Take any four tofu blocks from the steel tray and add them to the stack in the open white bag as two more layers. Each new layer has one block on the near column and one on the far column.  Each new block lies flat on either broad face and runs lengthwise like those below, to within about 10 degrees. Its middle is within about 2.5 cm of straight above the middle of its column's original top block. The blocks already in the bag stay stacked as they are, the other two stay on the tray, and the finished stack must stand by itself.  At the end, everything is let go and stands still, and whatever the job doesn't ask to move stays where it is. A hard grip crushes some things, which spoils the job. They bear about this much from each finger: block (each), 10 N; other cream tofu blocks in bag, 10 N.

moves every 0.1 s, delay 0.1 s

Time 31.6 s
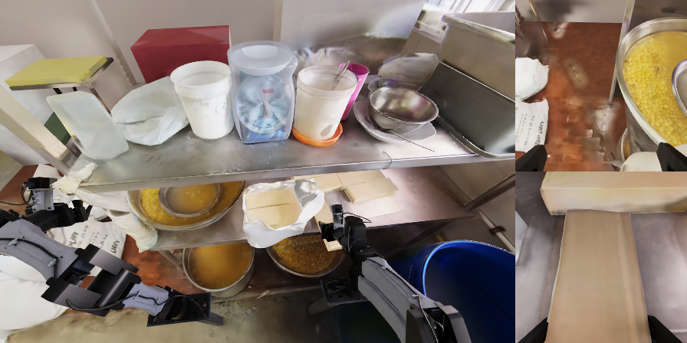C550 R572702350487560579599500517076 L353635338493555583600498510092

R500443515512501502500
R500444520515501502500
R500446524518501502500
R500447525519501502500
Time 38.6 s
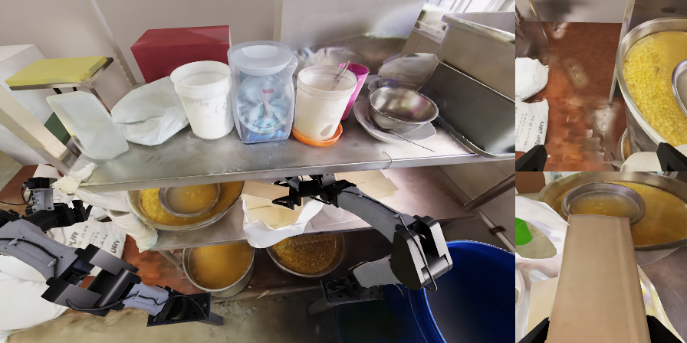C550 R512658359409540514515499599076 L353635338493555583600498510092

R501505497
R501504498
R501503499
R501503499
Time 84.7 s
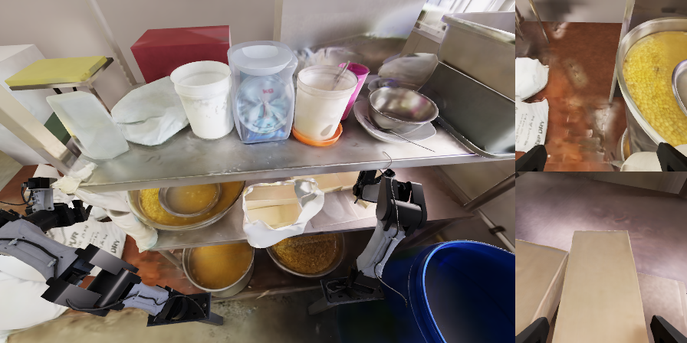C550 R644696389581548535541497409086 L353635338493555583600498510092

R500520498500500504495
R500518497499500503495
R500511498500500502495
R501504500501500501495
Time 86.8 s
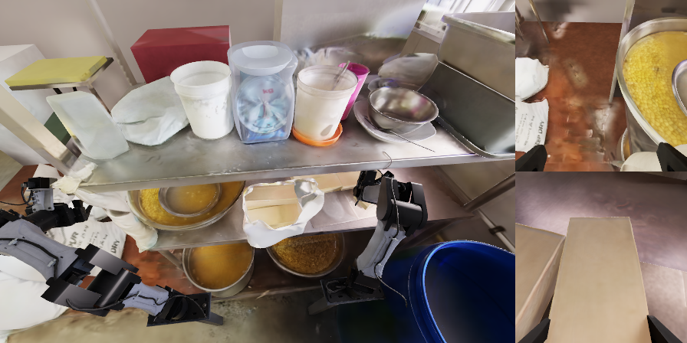C550 R643700387577553535543496410076 L353635338493555583600498510092

R506449503506503490500
R506451505508503491500
R507454506510504491500
R508460507510504492500
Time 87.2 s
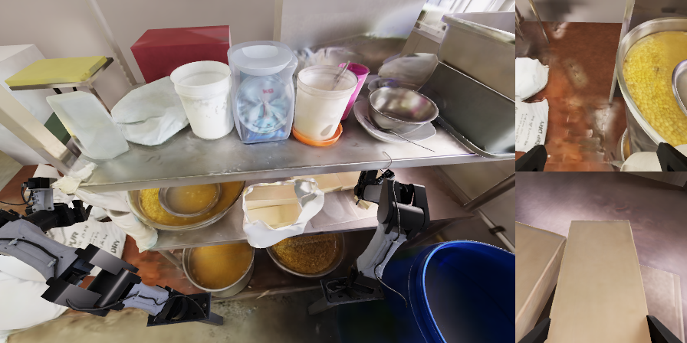C550 R642696386578553534545493411076 L353635338493555583600498510092

R508470507509504493500
R507480507508503495500
R504488506506502497500
R502493505505501499500
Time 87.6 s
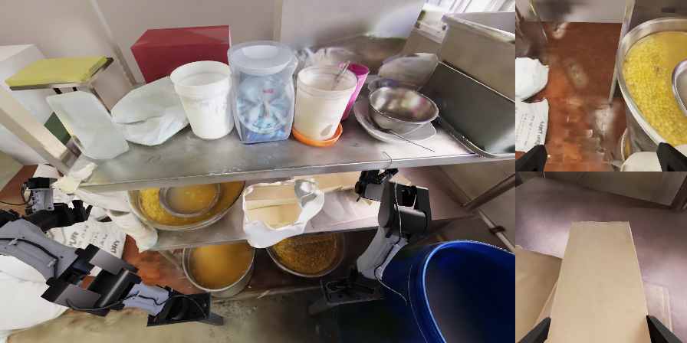C550 R644689387582547534541495409076 L353635338493555583600498510092

R501495505504500500500
R500497504503500500500
R500499503
R499501502
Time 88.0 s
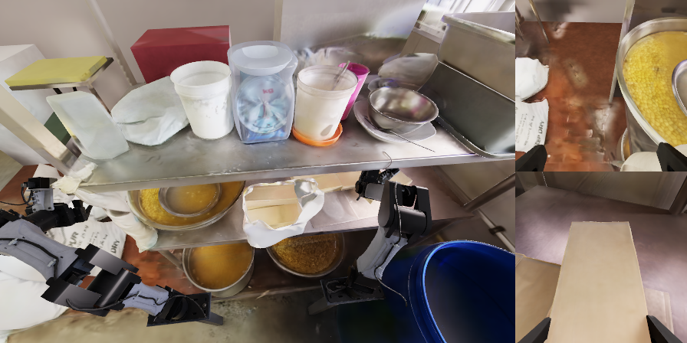C550 R644687388582544535541497409076 L353635338493555583600498510092

R500502501
R500502501
R500502501
R500502501
R500503500
R499503500
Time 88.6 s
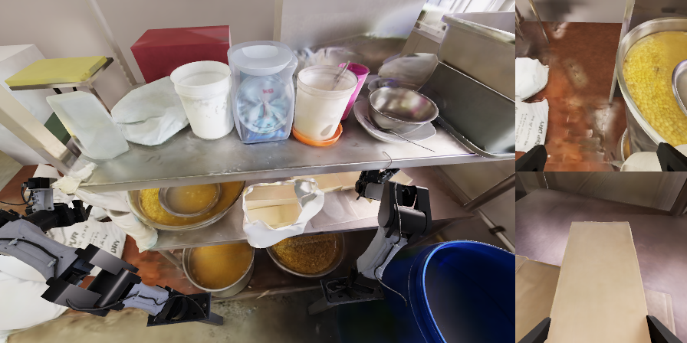C550 R644686388582544536541497409076 L353635338493555583600498510092

R499504500
R499504500
R497498498499497500500
R495492496499494500500
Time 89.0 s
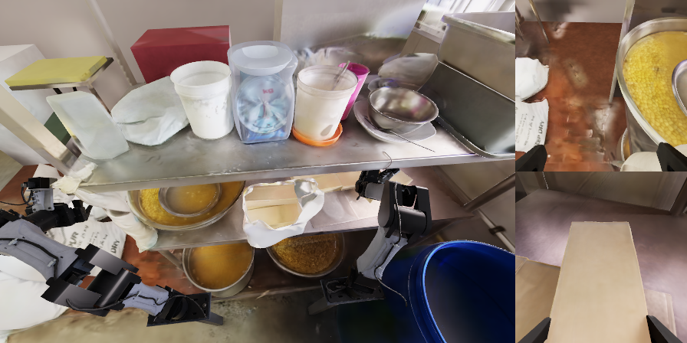C550 R644686388582544536541498409076 L353635338493555583600498510092

R490486493499488500500
R486480491499484500500
R482477487499479499500
R480477488499476499500
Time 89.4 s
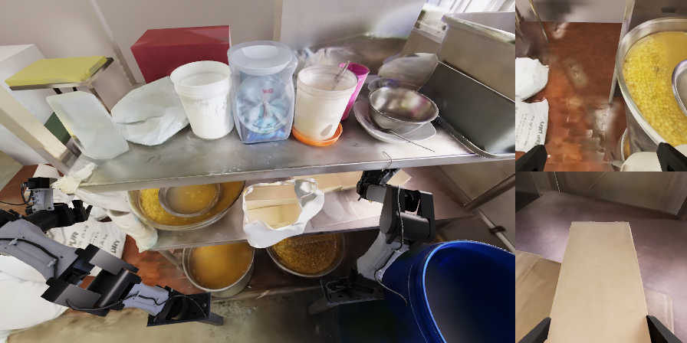C550 R640680387578543545550500413076 L353635338493555583600498510092

R476481487498473499500
R474482487498471498500
R469483487498469498500
R464485487498467498500
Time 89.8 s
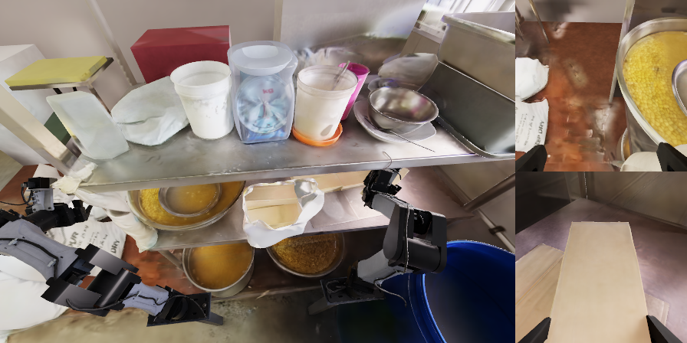C550 R635671382567541562567501426076 L353635338493555583600498510092

R460487487498465498500
R456490486498464498500
R452493486498464498500
R448495486498464499500
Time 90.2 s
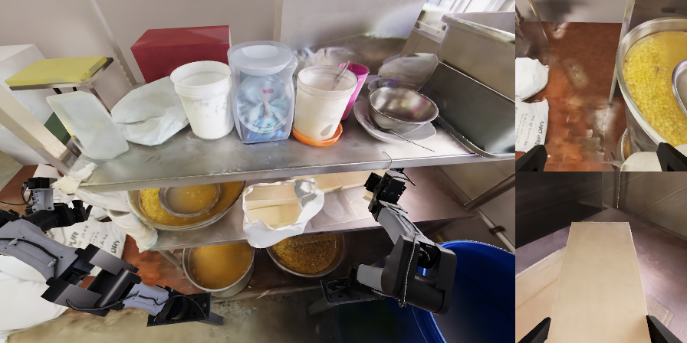C550 R626662376551536578584501446076 L353635338493555583600498510092

R457501491498470499500
R456501491499471500500
R454501489499470500500
R458503490499473500500
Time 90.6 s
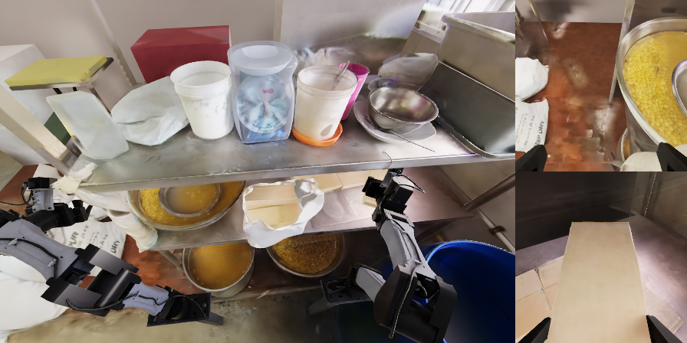C550 R618658372536534587592500462076 L353635338493555583600498510092

R454499488501471500500
R451498488502470500500
R454501489501472500500
R450501488501471500500
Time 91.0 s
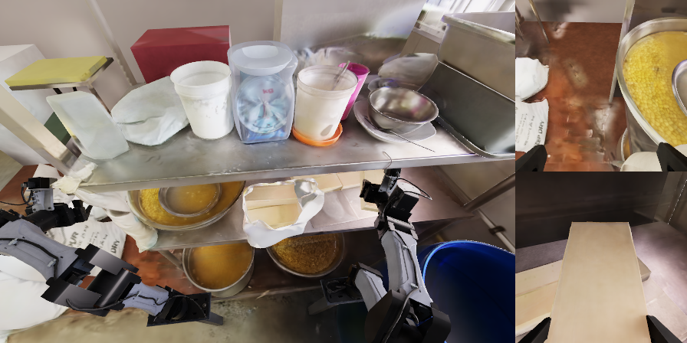C550 R609654367520532593598500478076 L353635338493555583600498510092

R447501487501469501500
R451503487501471501500
R448502486501470502500
R445501485501469502500
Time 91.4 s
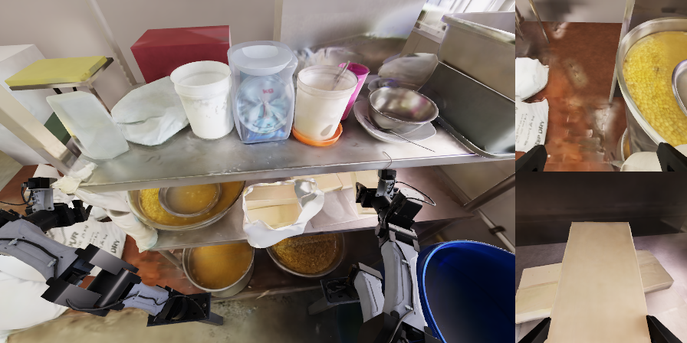C550 R597649362502528596600499498076 L353635338493555583600498510092

R449503486501471502500
R446501484501469502500
R443500483501468502500
R445500484501469503500
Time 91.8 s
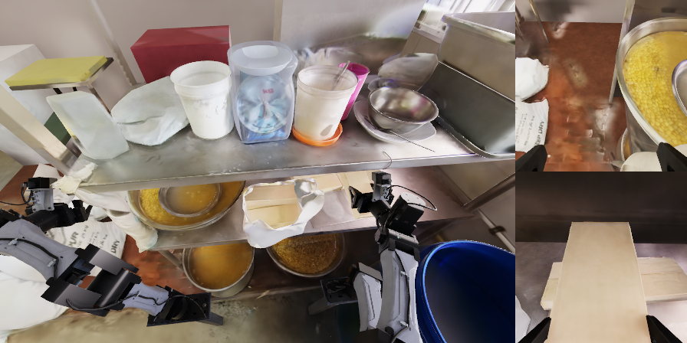C550 R589648358488526596599499513076 L353635338493555583600498510092

R441498482501467503500
R439496480501466503500
R445496482501469503500
R443495479500467503500
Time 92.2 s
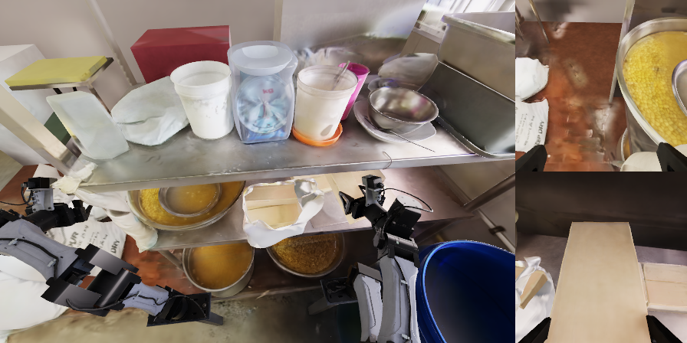C550 R577647354470526592595500532076 L353635338493555583600498510092

R442494477501467502500
R448494478501469502500
R446497474500468502500
R446499473499467502500
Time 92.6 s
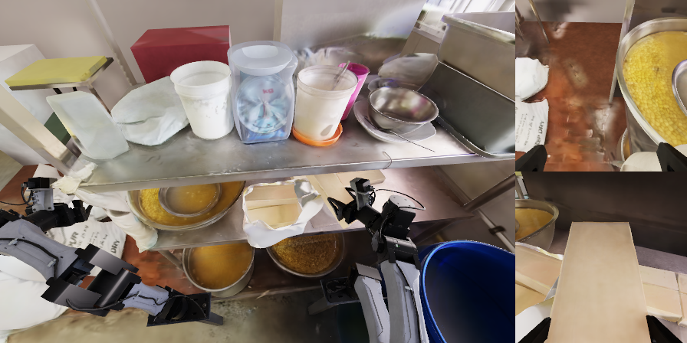C550 R564647349450526583586499552076 L353635338493555583600498510092

R452500475499470502500
R450503473498468503500
R450505471497468502500
R456505474497471502500
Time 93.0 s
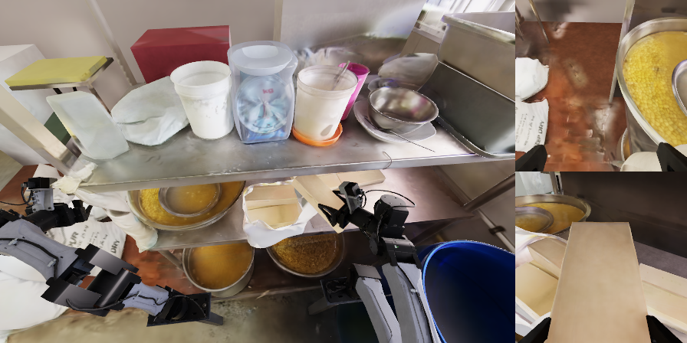C550 R555647345437527573575498566076 L353635338493555583600498510092

R454509473496470501500
R455513474495469500500
R461512477495473501500
R461515479495472500500
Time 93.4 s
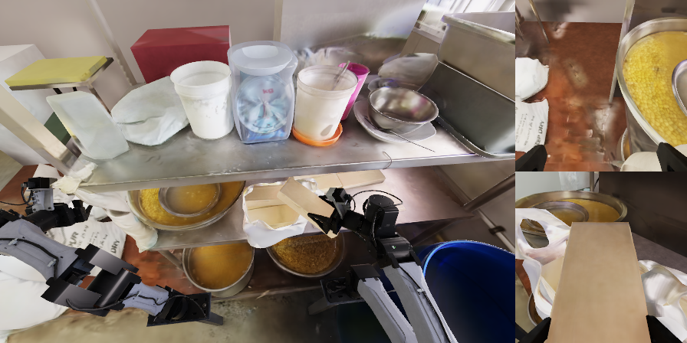C550 R542649338421529555556497583076 L353635338493555583600498510092

R459517479495471499500
R465513480497474500500
R463512480498472500500
R463510482500471500500
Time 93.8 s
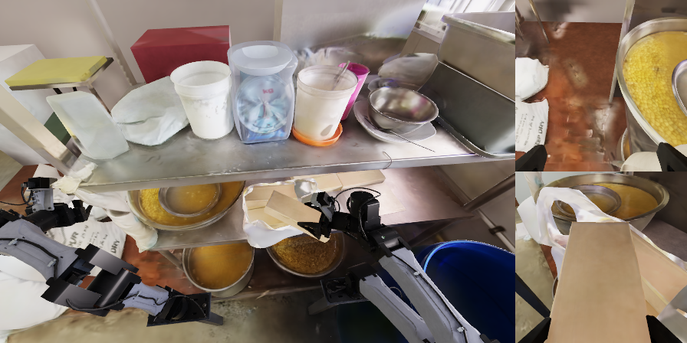C550 R533655334416536539543501590076 L353635338493555583600498510092

R457513484499467500500
R456512484499466500500
R462506490500469502500
R466497493502471505500
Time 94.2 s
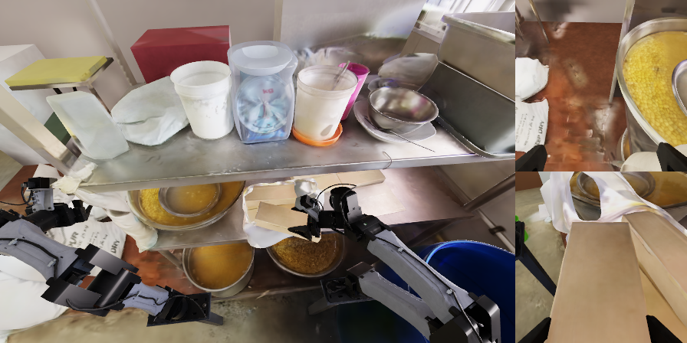C550 R524663334413545522526503597076 L353635338493555583600498510092

R474490499502476508500
R480489500501479509500
R485489495499481510500
R487490493497483510500
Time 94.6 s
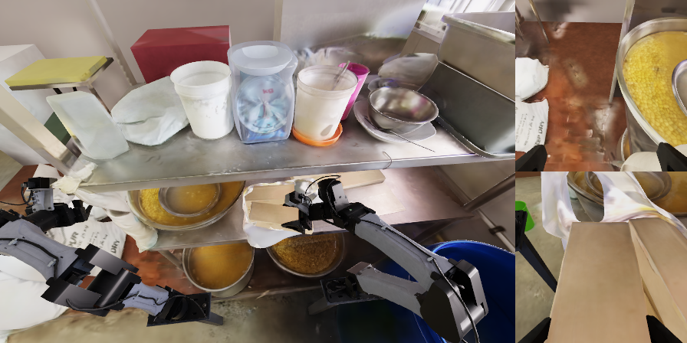C550 R519664339413548515516498599076 L353635338493555583600498510092

R489491491496484510500
R490492491495484509500
R491493491494485509500
R491493490494485510500
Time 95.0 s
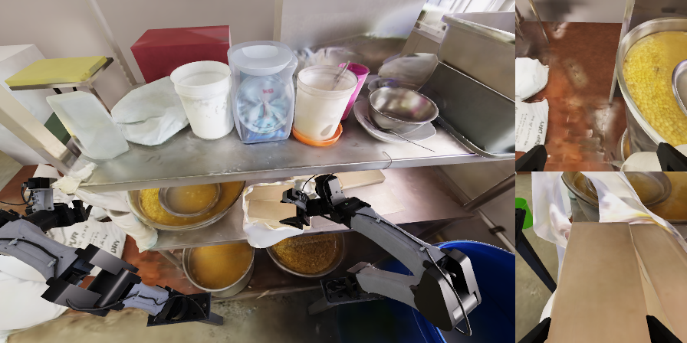C550 R517663343413548514513494599076 L353635338493555583600498510092

R492495488493485510500
R492495488492485510500
R492494487492486509500
R493494485492487509500
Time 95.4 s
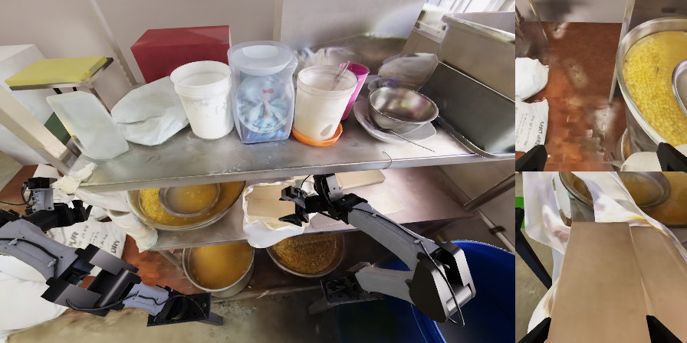C550 R517663344413547512511494599076 L353635338493555583600498510092

R494494484492488509500
R495495483492488509500
R495495483492488509500
R495495483492488509500
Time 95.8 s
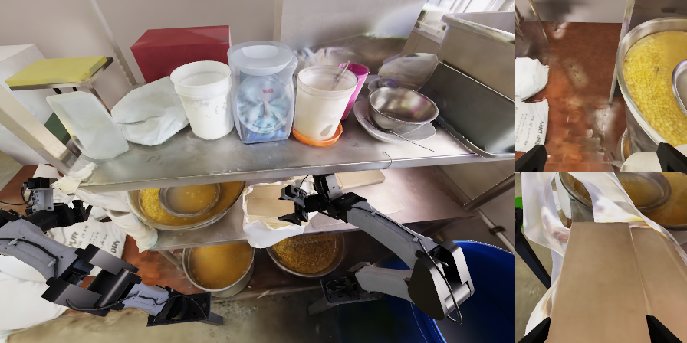C550 R516663345413547512511494599076 L353635338493555583600498510092

R494495483492488509500
R494494482493489508500
R494493481493490508500
R495493481494490507500
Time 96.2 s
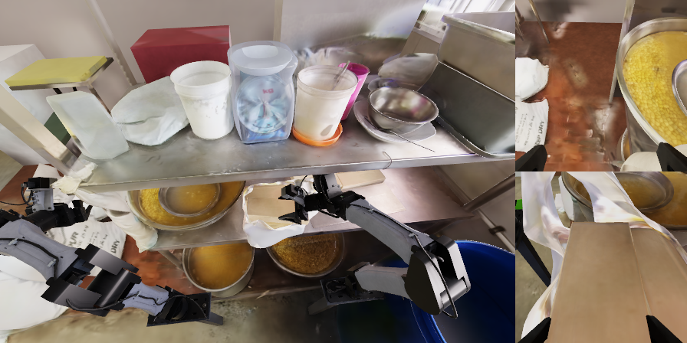C550 R516664345412546509508496600076 L353635338493555583600498510092

R495493482494491507500
R495494485495493506500
R496495488496494505500
R497496491497496504500
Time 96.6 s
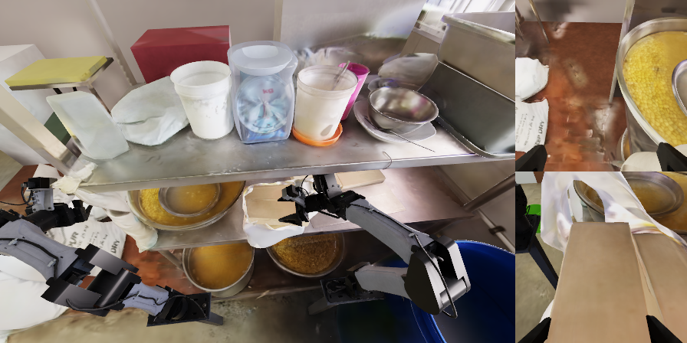C550 R516662342410542503503499600076 L353635338493555583600498510092

R498498494497497502500
R499500496
R500501498
hold
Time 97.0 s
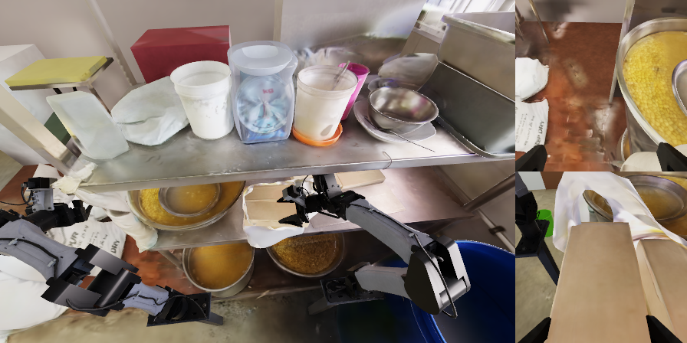C550 R515661341409540500500501600076 L353635338493555583600498510092

hold
hold
hold
hold
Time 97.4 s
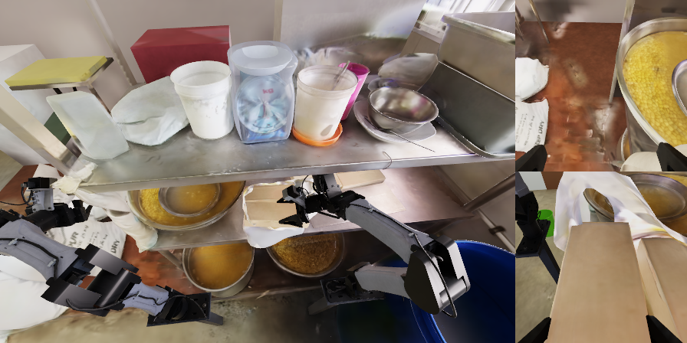C550 R515662341409541499500502600076 L353635338493555583600498510092

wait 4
R501508500501501497500
R501515500500501493500
R502521501500501491500
R502525501500501490500
R501524500500501492500
R500521499501500494500
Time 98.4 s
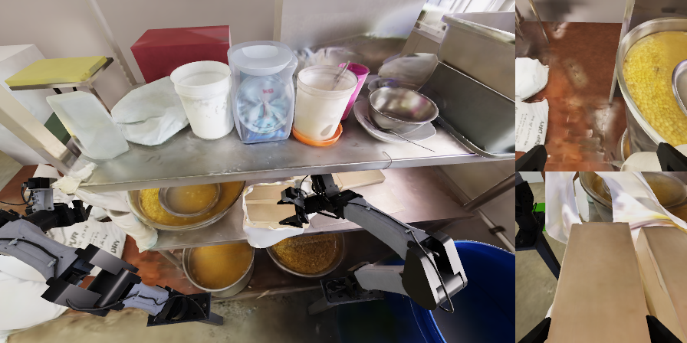C550 R516666341411546500501503600076 L353635338493555583600498510092

R500516498501500496500
R500514497501500497500
R500512497501500497516
R500512496500500498516
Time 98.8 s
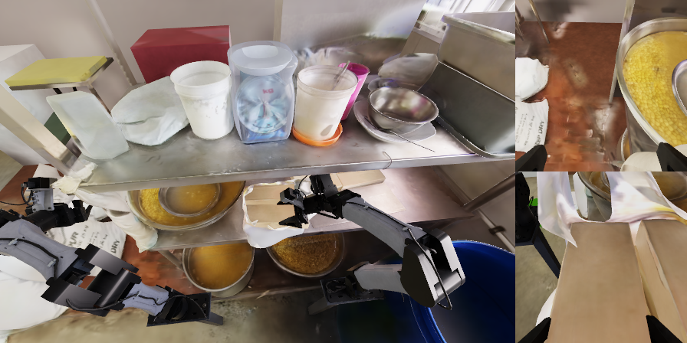C550 R515667342412547499500502600079 L353635338493555583600498510092

R502515497500501496510
R505521496497503493500
R506523495496503492500
R506523495496503492500
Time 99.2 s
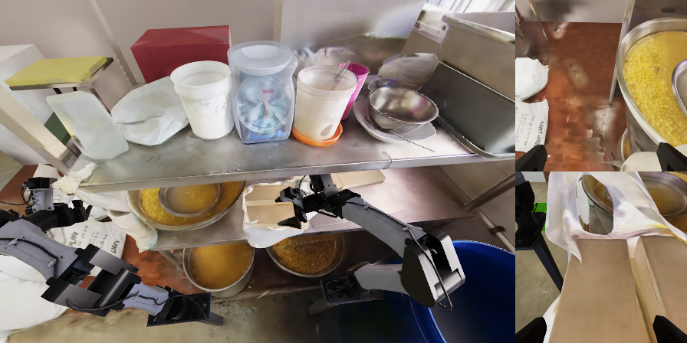C550 R514665342410543499498498600091 L353635338493555583600498510092

R512513492504505494500
R516500489513505496500
R528494486519507498500
R536494489522508499500
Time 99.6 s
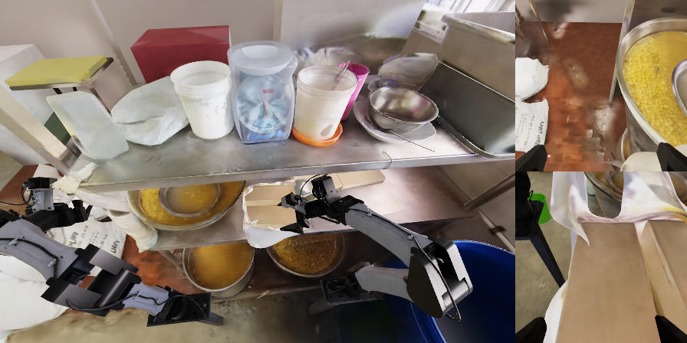C550 R518667338412546506501489599091 L353635338493555583600498510092

R533502492516508499500
R536508497513511496500
R539511496511514494500
R538512496508515493500
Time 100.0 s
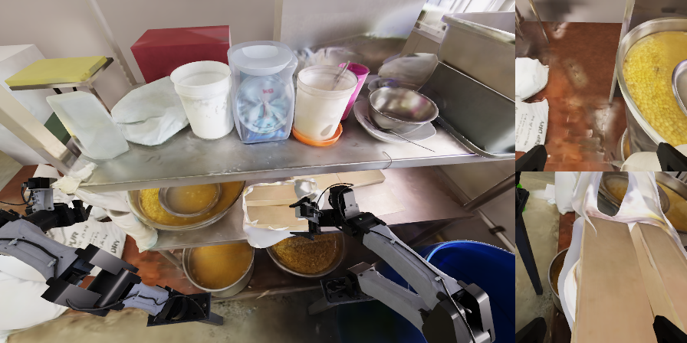C550 R529666335413542524511469594091 L353635338493555583600498510092

R532511501503513493500
R525511507497511493500
R518511516494512494500
R512508521494512495500
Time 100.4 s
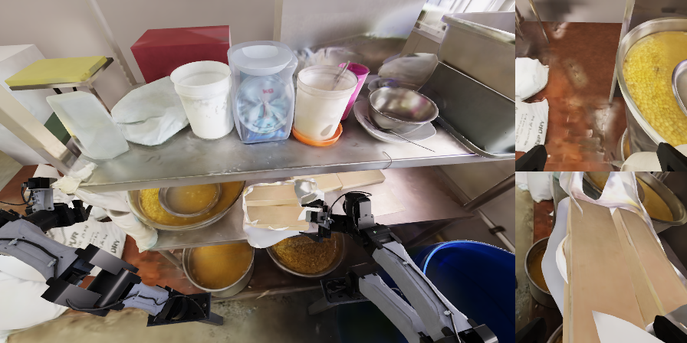C550 R536665336417543536519461590091 L353635338493555583600498510092

R508503527495512497500
R507497532497514499500
R506490536500514500500
R505485537501514501500
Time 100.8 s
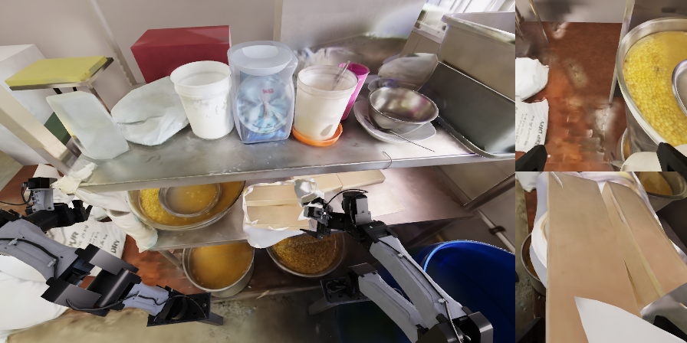C550 R538670341422549540525466591091 L353635338493555583600498510092

R506484539503515501500
R507481544505516500500
R508480538507517500500
R508480531507517500500
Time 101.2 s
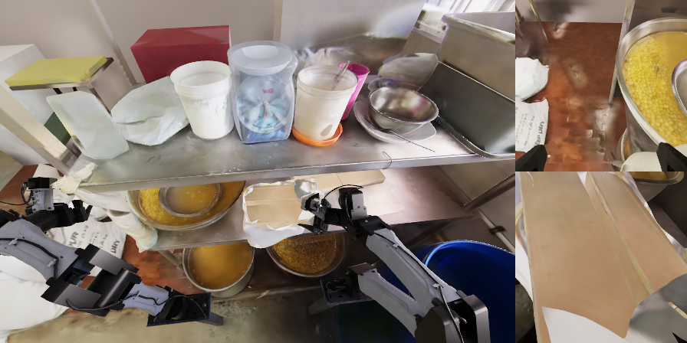C550 R538671346426552543532471590092 L353635338493555583600498510092

R509480514507515501500
R509481501507512501500
R512479491504514505500
R513485484497515508500
